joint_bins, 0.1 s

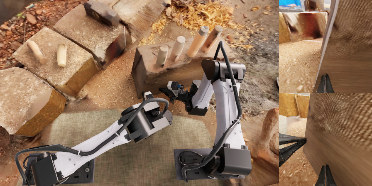R joints -7 174 57 83 -69 -36, 356 -137 55, 42 89 -19, 91 -42 7, 0. L joints -63 177 80 63 -78 -32, 331 -43 54, 96 28 -11, 28 -96 -1, 0. Camera 53 -4 784, 37 -2 -93, -3 -100 1

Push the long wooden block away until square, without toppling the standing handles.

128 128 128 128 128 128 0 128 128 128 129 129 128 0
